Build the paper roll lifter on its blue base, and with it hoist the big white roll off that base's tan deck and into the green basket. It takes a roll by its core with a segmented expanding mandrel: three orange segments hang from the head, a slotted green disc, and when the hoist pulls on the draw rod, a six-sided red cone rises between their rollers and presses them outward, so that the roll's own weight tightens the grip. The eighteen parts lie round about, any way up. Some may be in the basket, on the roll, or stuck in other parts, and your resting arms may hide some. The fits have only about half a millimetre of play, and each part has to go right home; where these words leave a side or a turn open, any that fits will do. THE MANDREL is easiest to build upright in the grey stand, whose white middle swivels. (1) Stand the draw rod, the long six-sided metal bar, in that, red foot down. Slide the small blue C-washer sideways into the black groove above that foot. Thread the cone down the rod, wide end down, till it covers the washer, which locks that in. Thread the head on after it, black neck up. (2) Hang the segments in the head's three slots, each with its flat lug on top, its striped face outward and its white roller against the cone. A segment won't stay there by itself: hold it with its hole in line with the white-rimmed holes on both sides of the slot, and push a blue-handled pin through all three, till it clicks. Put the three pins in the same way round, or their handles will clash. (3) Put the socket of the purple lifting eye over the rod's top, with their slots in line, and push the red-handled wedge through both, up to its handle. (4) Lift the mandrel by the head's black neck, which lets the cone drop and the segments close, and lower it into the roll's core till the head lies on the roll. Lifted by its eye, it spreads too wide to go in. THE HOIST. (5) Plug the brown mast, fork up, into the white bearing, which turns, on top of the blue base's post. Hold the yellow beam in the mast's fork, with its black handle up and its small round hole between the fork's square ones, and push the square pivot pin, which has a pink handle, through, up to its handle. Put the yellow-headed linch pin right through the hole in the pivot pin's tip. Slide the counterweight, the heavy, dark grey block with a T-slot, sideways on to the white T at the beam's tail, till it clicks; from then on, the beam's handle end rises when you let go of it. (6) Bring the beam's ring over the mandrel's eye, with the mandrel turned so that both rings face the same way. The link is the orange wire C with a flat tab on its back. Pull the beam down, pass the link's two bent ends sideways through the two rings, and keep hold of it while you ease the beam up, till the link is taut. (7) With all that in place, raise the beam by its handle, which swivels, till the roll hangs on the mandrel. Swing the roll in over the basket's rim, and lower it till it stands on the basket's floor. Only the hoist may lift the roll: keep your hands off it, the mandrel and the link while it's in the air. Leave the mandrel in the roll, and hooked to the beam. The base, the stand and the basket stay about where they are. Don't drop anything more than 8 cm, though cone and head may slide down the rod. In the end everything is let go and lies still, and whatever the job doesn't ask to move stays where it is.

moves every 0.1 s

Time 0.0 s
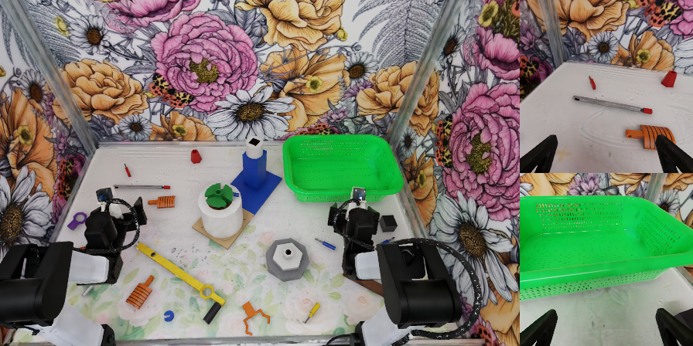C550 R575701382520535592598495481093 L404695381484523596598495518092

L502513500493501495460
L504525501486502490460
L505529505483501484460
L504524510483500479474
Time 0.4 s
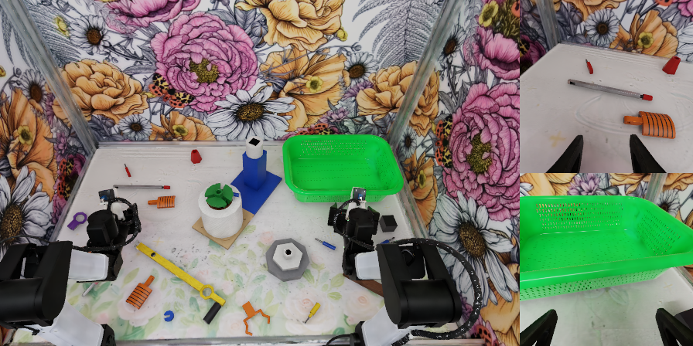C550 R575701382520535592598495481093 L405702381487536593598489518037

L502518513483498476484
L501517513482496474500
L502516512482495473500
L503515510482494473500
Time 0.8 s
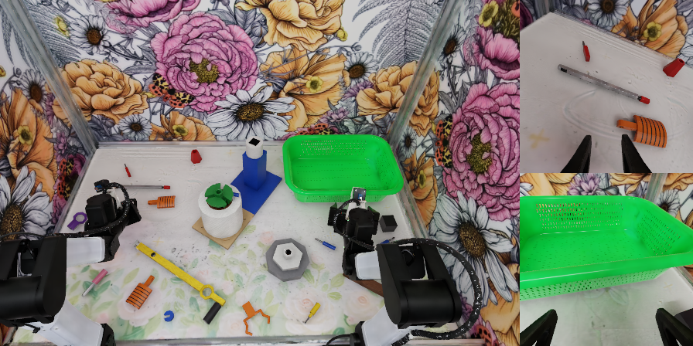C550 R575701382520535592598495481093 L405704386494550586592470524028

L502514508482493473500
L502511506481492473500
L501508505482491474500
L502506504482490474500
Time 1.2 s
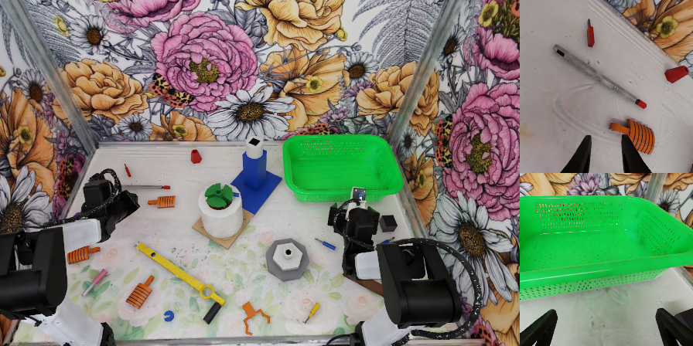C550 R575701382520535592598495481093 L405705390500561579582455535028

L502506502482490475500
L502506501481489476500
L502505500481489476500
L502504499482488477500
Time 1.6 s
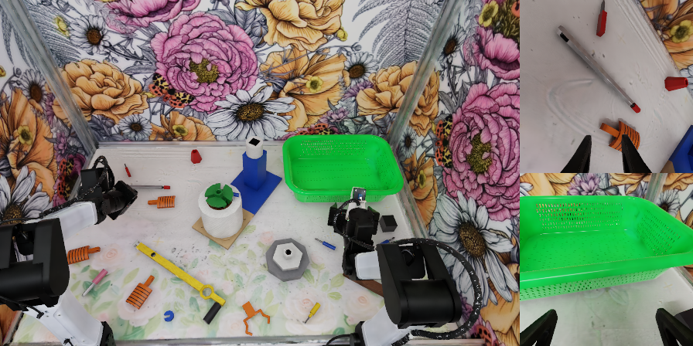C550 R575701382520535592598495481093 L404704393507572569564444552028

L502503499482488477500
L502503498481487477500
L502503500481487478500
L502502499481486478500
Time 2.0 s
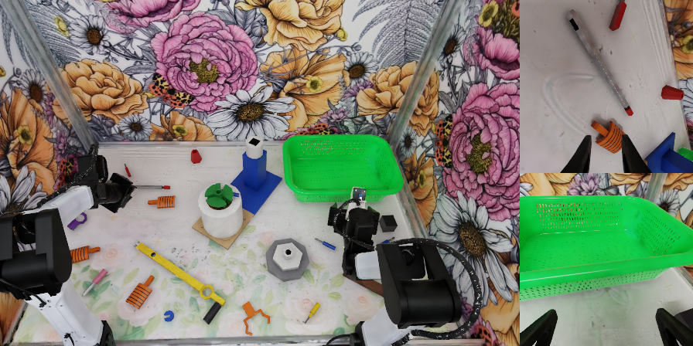C550 R575701382520535592598495481093 L404703396514579560546441567028

L502504499480486478500
L502504499480486478500
L502506500480485479500
L502507500479485479500
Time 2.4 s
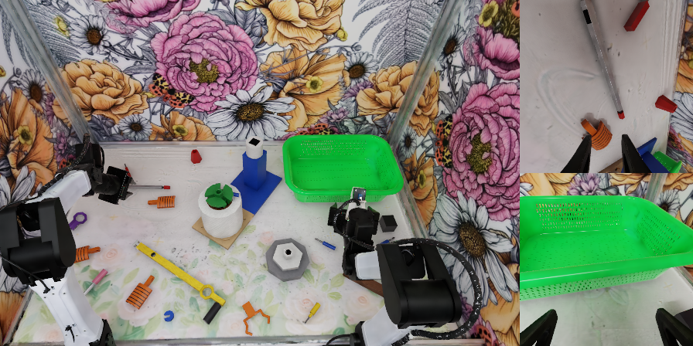C550 R575701382520535592598495481093 L403703399521583551525445579028

L503508499479485479500
L503508499478484480500
L503509497478484480500
L503509497478484480500
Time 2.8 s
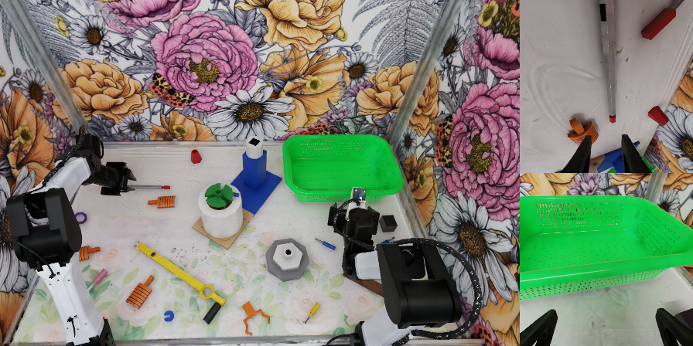C550 R575701382520535592598495481093 L403704403527586543508454588028

L501509498480484482500
L498508500481484484500
L498508503486486488500
L498507505491489490500
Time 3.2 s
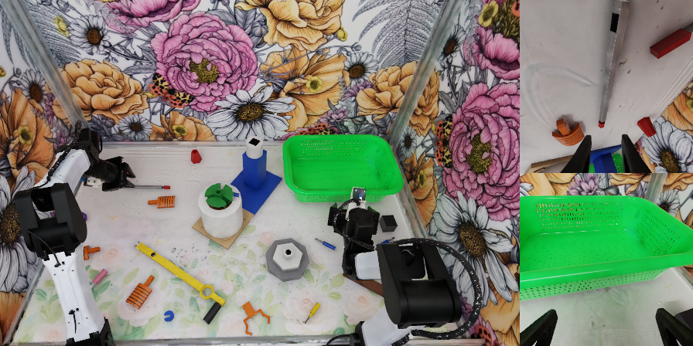C550 R575701382520535592598495481093 L401706408532587537488465593028

L500508503493492492500
L499506503495494494500
L502507500495496495500
L505507497495497495500
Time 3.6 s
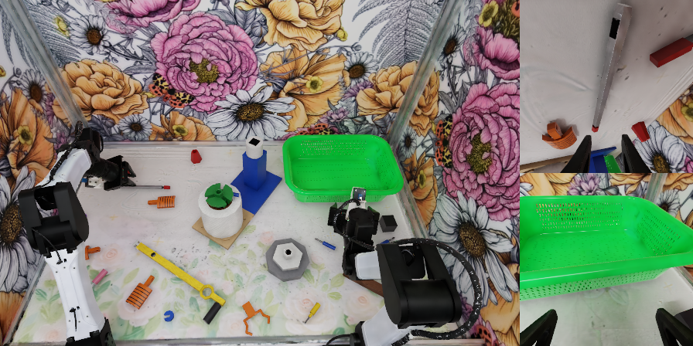C550 R575701382520535592598495481093 L401707410533587537483467593028

L508508496495499495500
L510509496495500495500
L511510496494500496500
L509508496495500496500
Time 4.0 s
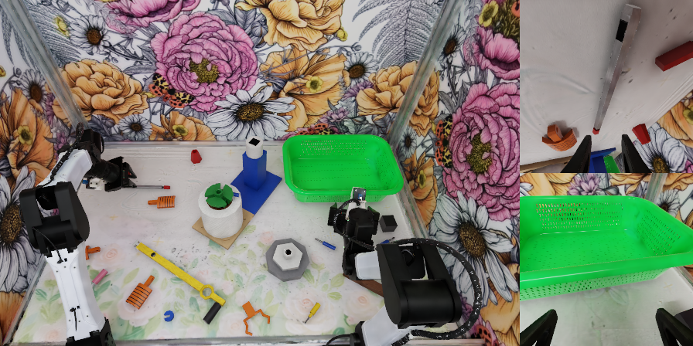C550 R575701382520535592598495481093 L401709410534587536482468593028

L508506496496500496500
L508503496496500496500
L508503496496500496500
L508503496496500496500
L508503496496500496500
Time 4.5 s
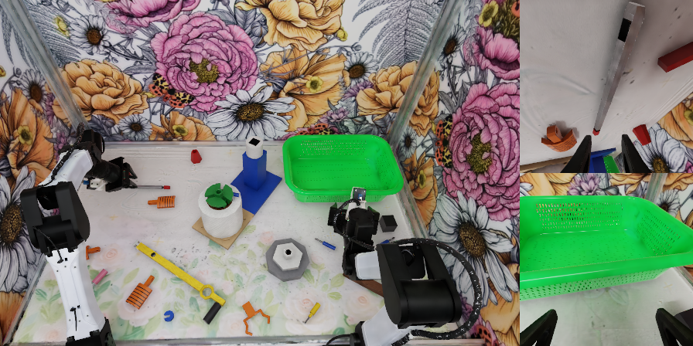C550 R575701382520535592598495481093 L401709410534587536481469593028

L507503496496500497500
L506502496497500498500
L503501497
L501500498
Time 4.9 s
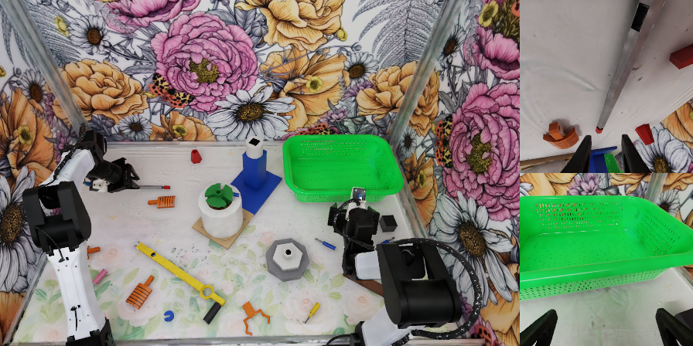C550 R575701382520535592598495481093 L403710409536587533481472594028

hold
hold
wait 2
L503508490492500499500
L506516480483499497500
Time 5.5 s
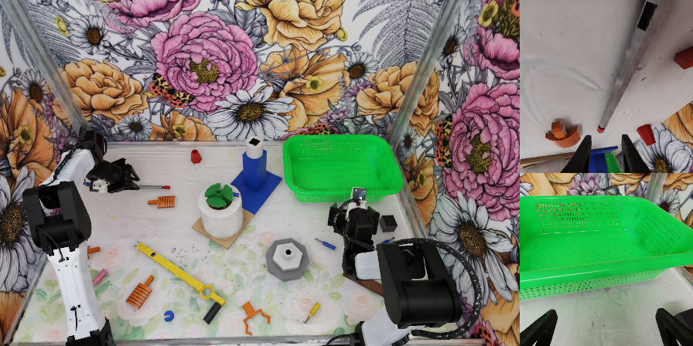C550 R575701382520535592598495481093 L403710408537588531481475595028

L508520483481500496500
L509522487481500497500
L509517492485500497500
L508512495487500498500
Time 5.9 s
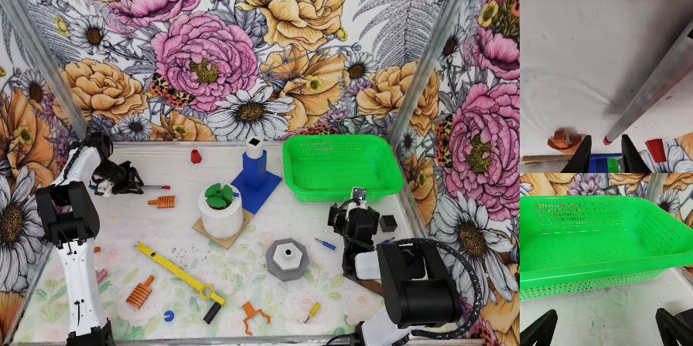C550 R575701382520535592598495481093 L405716408540590519480489597028

L504506502493500499500
L502503506497500500500
L501503506499499501500
L501503504
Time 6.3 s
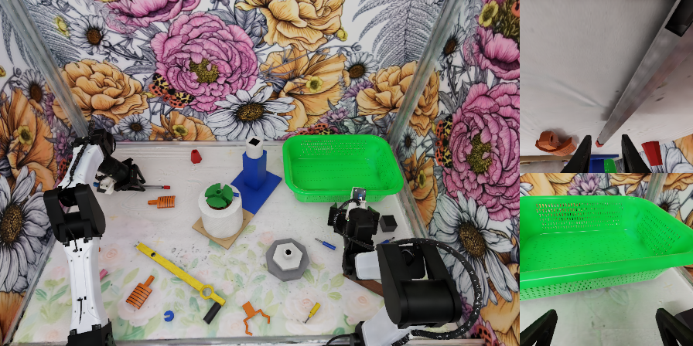C550 R575701382520535592598495481093 L406716412540590518480489597028

L501505504500500501500
L501507505
L502509505500500501500
L502508505
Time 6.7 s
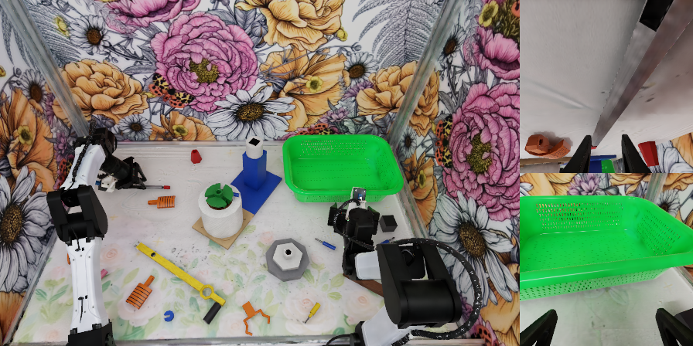C550 R575701382520535592598495481093 L406717414540589519480488597028

L503509500
L503510497498500501500
L502509497
L501507497
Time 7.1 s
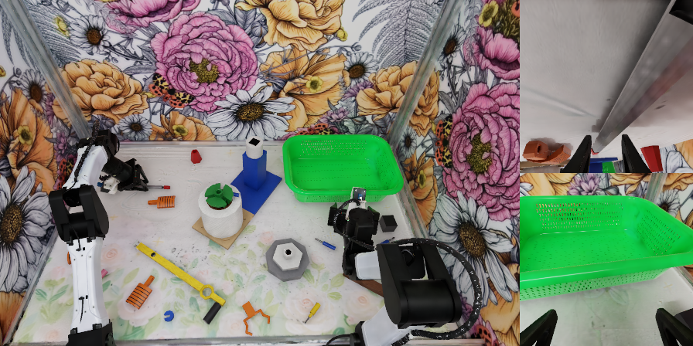C550 R575701382520535592598495481093 L407719413541590518480489597028

L500504498
L500503498
L500503498
L500503498
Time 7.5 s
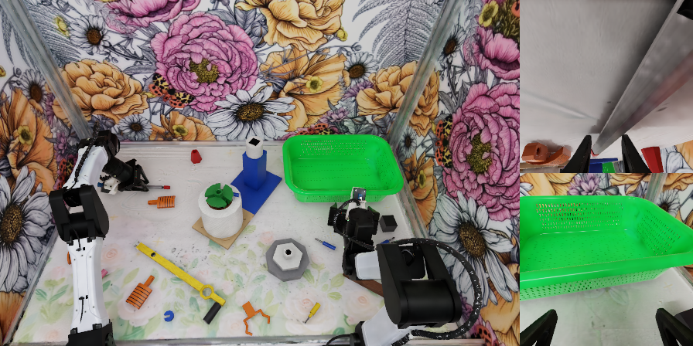C550 R575701382520535592598495481093 L407720413541590518480489597028

L499502498
L499501498
hold
hold
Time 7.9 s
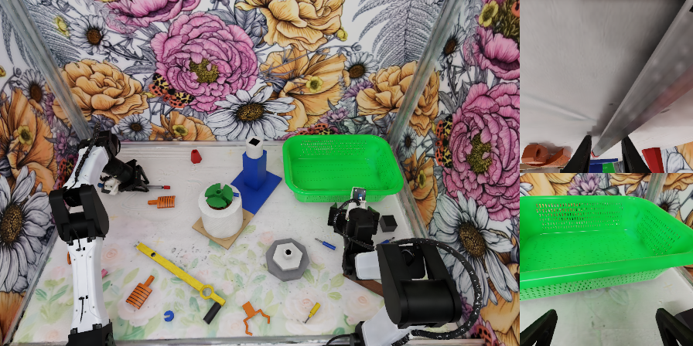C550 R575701382520535592598495481093 L407720413541590518480489597028

L499500499499500501471
L499500499499500501471
L499500499499500500485
L499500500500500500485
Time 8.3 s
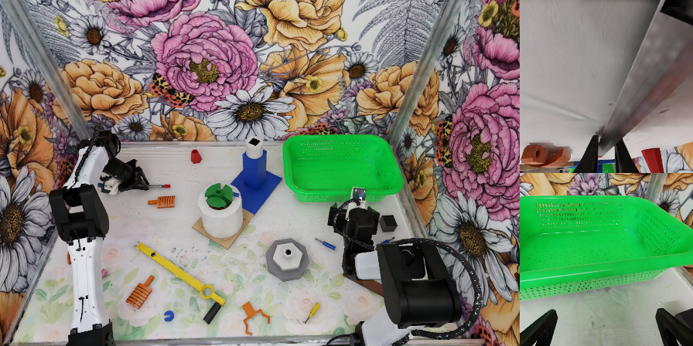C550 R575701382520535592598495481093 L407720413540590518480489597015

L499499500500500500485
hold
hold
hold
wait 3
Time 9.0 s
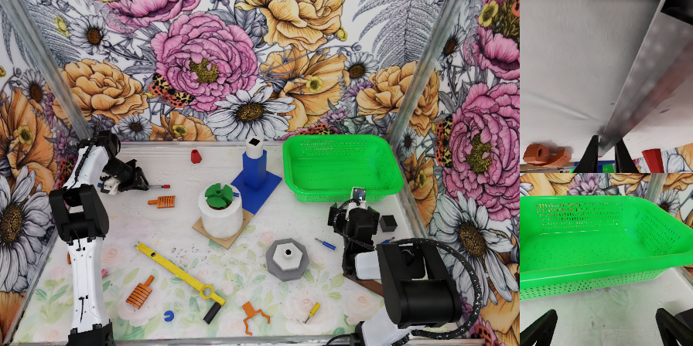C550 R575701382520535592598495481093 L407720413539590518480490597015

hold
hold
L498495507505496501490
L495489513509492502490
L496489508507489502490
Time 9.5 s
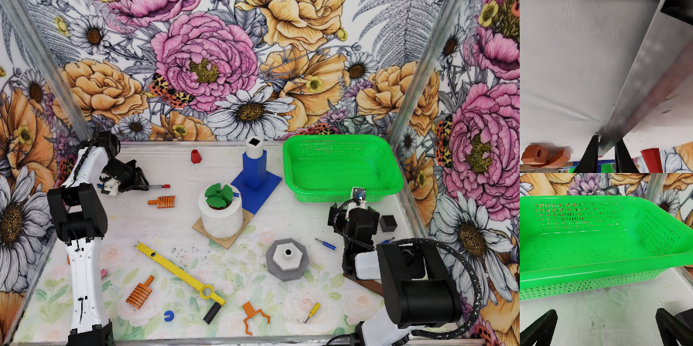C550 R575701382520535592598495481093 L407720413539590520477489597015

L496489504506487502490
L496490501505487501490
L497490499504487501490
L498490498503487501490
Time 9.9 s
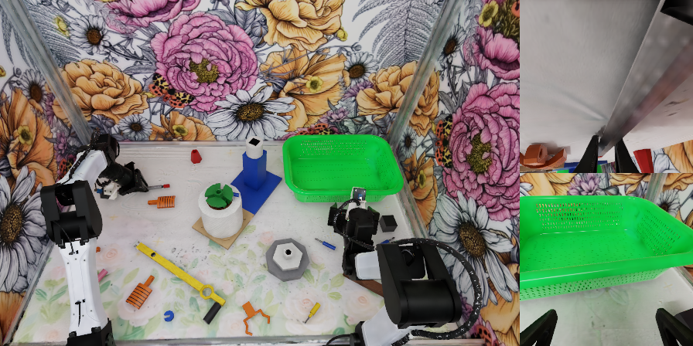C550 R575701382520535592598495481093 L407720411537590525467488594015

L498491496503487501490
L499491495502487501490
L500491494502487501490
L501493493501490501490
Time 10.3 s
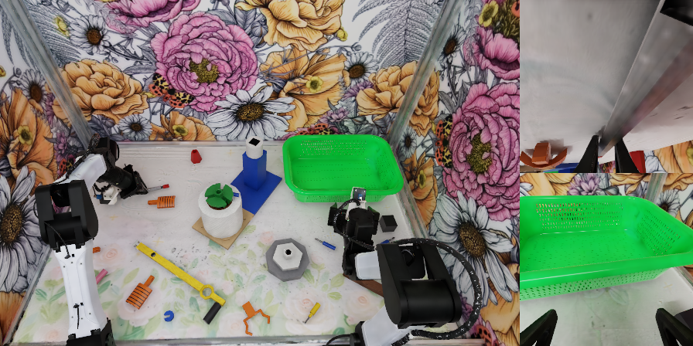C550 R575701382520535592598495481093 L407720409534590529457488589015

L502494493500493501490
L502495493499495501490
L503496491499496500490
L503498489498497500490
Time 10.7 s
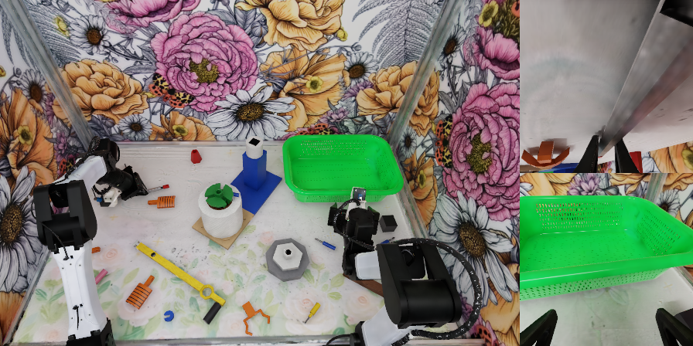C550 R575701382520535592598495481093 L407720408533590530453488587015

L504499487497497500490
L504499488497497500490
L504499488497498500490
L503498490497498500490
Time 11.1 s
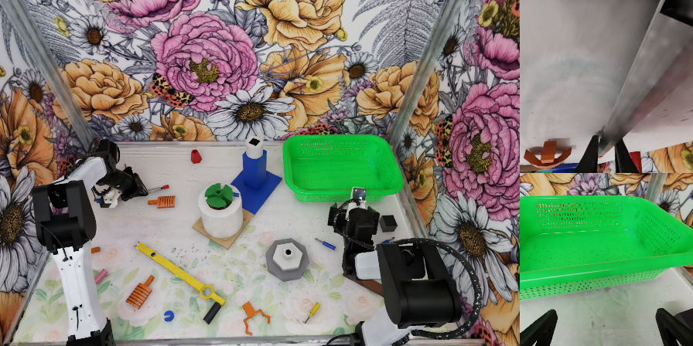C550 R575701382520535592598495481093 L407720408532590530452488587015

L503498490
L503498490
L503498490
L503498492
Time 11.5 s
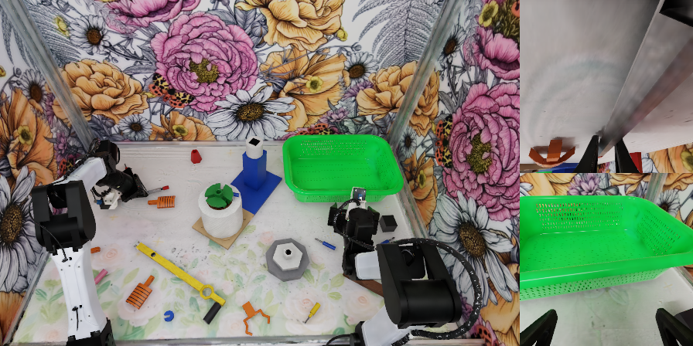C550 R575701382520535592598495481093 L408720406532590529450490586015

L502498495
L501499497
hold
hold
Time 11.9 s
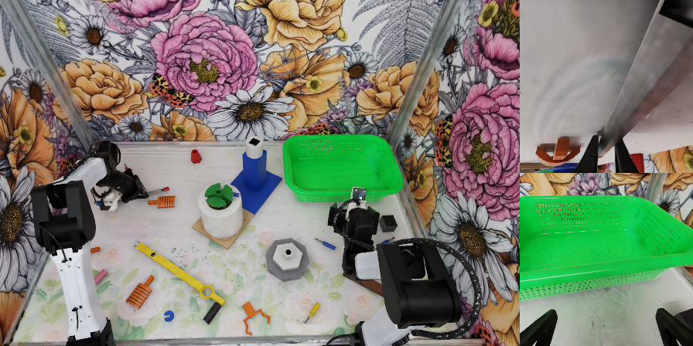C550 R575701382520535592598495481093 L408720405532590528450491586015

hold
hold
L500499501501501500515
L500499501501501500515
L500499501501501500513
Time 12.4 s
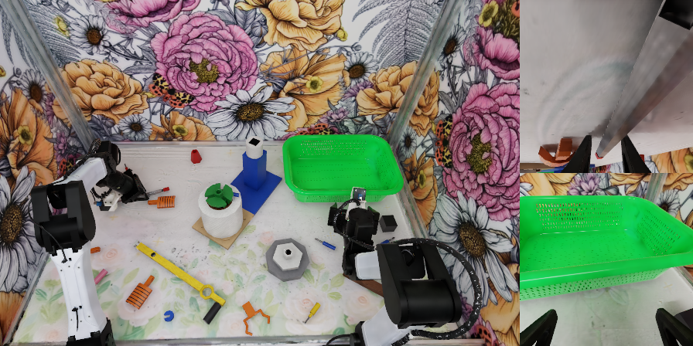C550 R575701382520535592598495481093 L408720404532591527450491586028

L500499502
L500498503
L500498503
L500495490494504496500
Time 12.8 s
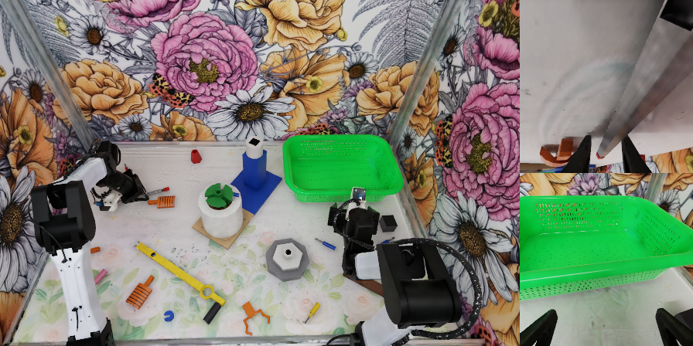C550 R575701382520535592598495481093 L408720404532591527451492587028

L499492478488507493500
L499491480489506493500
L495494482489507493500
L490500482487508493500
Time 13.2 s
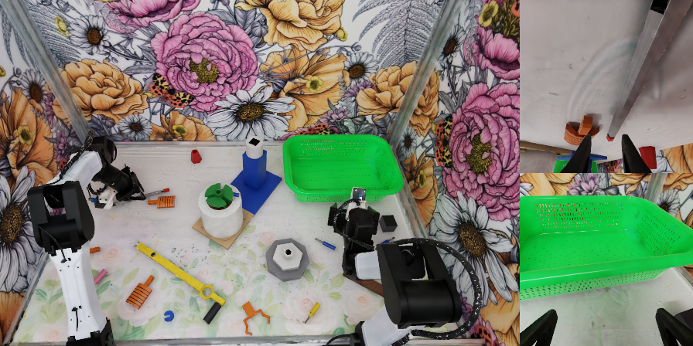C550 R575701382520535592598495481093 L408714400536591518458499591028

L489502492491507495500
L491505499495505496500
L495508500497503497500
L497509504499501497500
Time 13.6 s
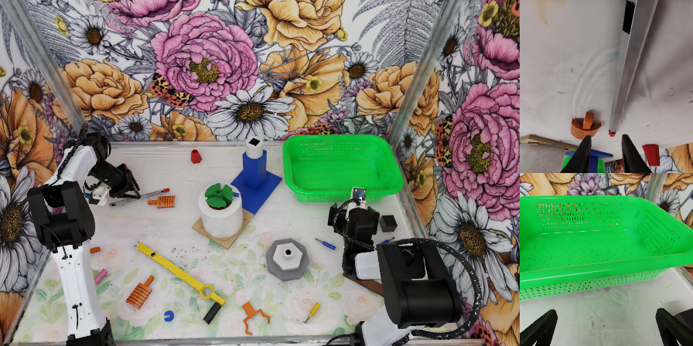C550 R575701382520535592598495481093 L406711400538592514463501593029

L496509507500500497500
L495509510501500497500
L494508512
L493509511501500497500
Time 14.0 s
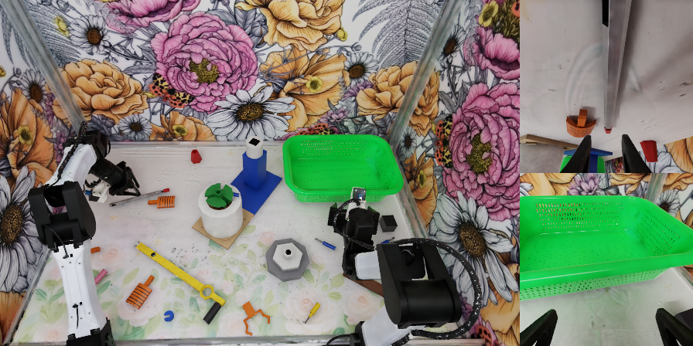C550 R575701382520535592598495481093 L405710402538591516465499594029

L494510507
L495512503499499497500
L496512502498498497500
L497512502498498497500
L497512502498498497500
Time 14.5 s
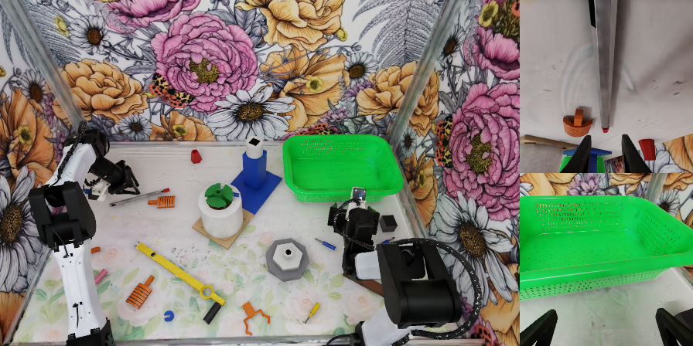C550 R575701382520535592598495481093 L405710403538591516465498594029

L497512502498498497500
L497511502498498498500
L497507502
L499501503
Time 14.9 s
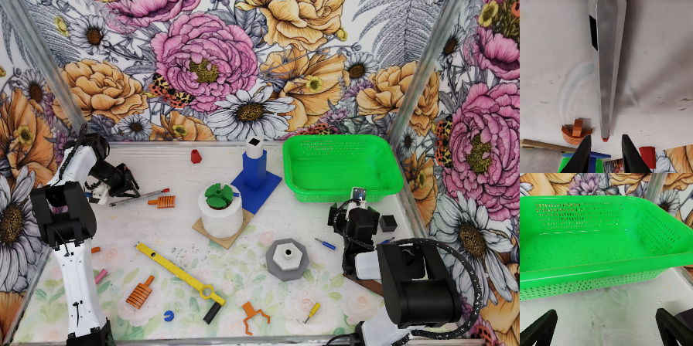C550 R575701382520535592598495481093 L404714403539591514464501593029

L500497503
L500497502
hold
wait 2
L503507501499500503500
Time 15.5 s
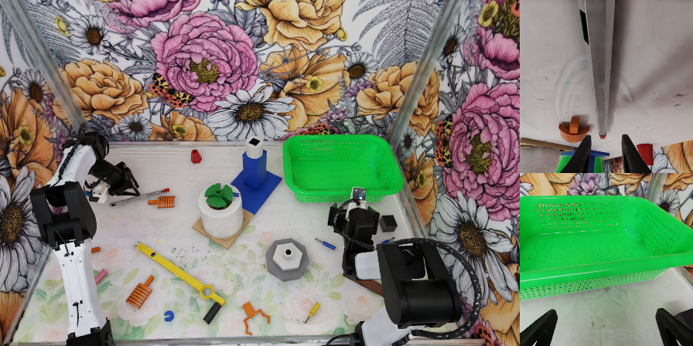C550 R575701382520535592598495481093 L404713403539591516464500593029

L506512503499501507500
L505513503499501507500
L508516502499501506500
L509517500498502504500
